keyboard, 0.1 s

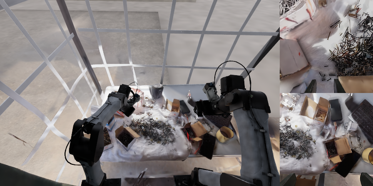R 322 503 328, -3 90 44, 100 0 7, 92. L -68 690 436, 19 94 28, 73 5 -69, 26. Camera 813, 0 75 66, 100 0 0

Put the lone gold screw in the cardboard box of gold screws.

L> d4 f7 w5 e2 x1
